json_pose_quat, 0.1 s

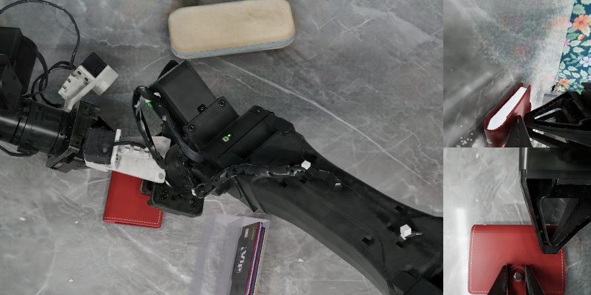R 379 78 31, 9 53 -84, 98 -18 -1, 21. L 420 109 27, -17 -84 -51, -10 -50 86, 0. Camera 156 1 752, 34 -2 -94, -6 -100 0
{"right": {"position": [0.379, 0.078, 0.031], "rotation": [0.184, -0.738, -0.613, -0.214], "gripper": 0.021}, "left": {"position": [0.420, 0.109, 0.027], "rotation": [0.491, 0.865, -0.084, -0.050], "gripper": 0.000}}

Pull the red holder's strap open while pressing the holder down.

{"right": {"position": [0.378, 0.076, 0.043], "rotation": [0.187, -0.737, -0.612, -0.217], "gripper": 0.014}, "left": {"position": [0.417, 0.114, 0.013], "rotation": [0.471, 0.876, -0.086, -0.055]}}
